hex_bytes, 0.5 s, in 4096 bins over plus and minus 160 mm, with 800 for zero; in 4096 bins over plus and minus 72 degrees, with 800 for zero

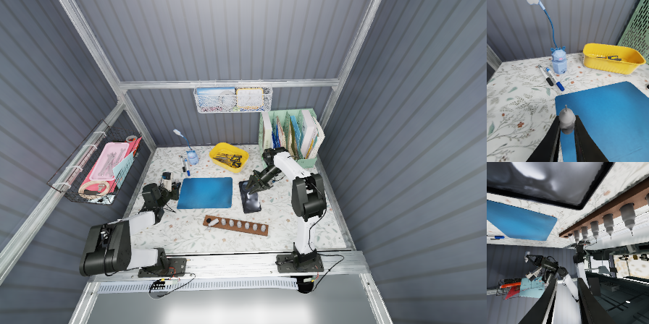R 21 730 421, -70 63 -34, 43 -1 -90, 27. L -363 783 492, 20 40 90, 98 0 -22, 20. Camera 892, -1 77 63, 100 1 0

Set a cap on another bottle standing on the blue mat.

800800800800800800B3D8078018027FD7FD7FED79
